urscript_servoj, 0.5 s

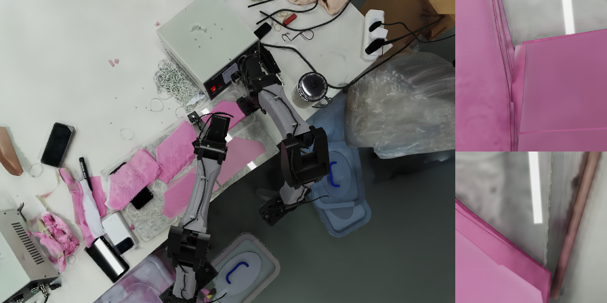R joints -22 109 78 -52 -2 -17, 354 -357 48, 13 1 -99, -8 -100 -2, 9. L joints -52 135 116 -54 -17 -43, 362 -154 47, 40 -2 -91, -12 -99 -3, 9. Camera 193 -113 937, 9 -8 -99, -65 -76 0
servoj([-0.3768, 1.8984, 1.3642, -0.9056, -0.0411, -0.2972]) # right
rq_move(230) # right
servoj([-0.9135, 2.3573, 2.0208, -0.9426, -0.3000, -0.7550]) # left
rq_move(230) # left

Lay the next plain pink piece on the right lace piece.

servoj([-0.3821, 1.8614, 1.3838, -0.9273, -0.0474, -0.3019]) # right
rq_move(255) # right
servoj([-0.9128, 2.3453, 2.0574, -0.9756, -0.3023, -0.7632]) # left
rq_move(255) # left
